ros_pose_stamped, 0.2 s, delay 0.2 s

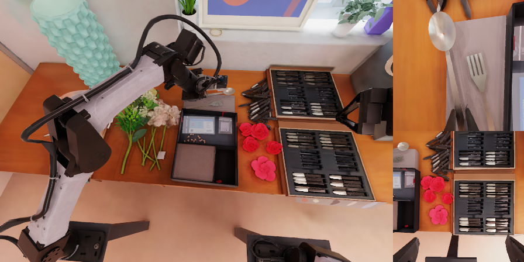R 267 -352 300, 45 1 -89, -1 -100 -2, 92. L 484 -52 72, 24 -44 -86, -96 3 -28, 8. Camera 98 -66 572, 43 6 -90, 6 -100 -3
right_pose: {position: {x: 0.2672, y: -0.3521, z: 0.3000}, orientation: {x: -0.973, y: 0.007, z: -0.232, w: 0.007}}
right_gripper: {position: 0.0918}
left_pose: {position: {x: 0.4835, y: -0.0521, z: 0.0723}, orientation: {x: 0.649, y: -0.715, z: 0.254, w: 0.063}}
left_gripper: {position: 0.0079}

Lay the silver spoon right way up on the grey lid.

right_pose: {position: {x: 0.2673, y: -0.3520, z: 0.3003}, orientation: {x: -0.973, y: 0.007, z: -0.233, w: 0.006}}
left_pose: {position: {x: 0.4804, y: -0.0483, z: 0.0527}, orientation: {x: 0.656, y: -0.714, z: 0.235, w: 0.064}}
left_gripper: {position: 0.0207}
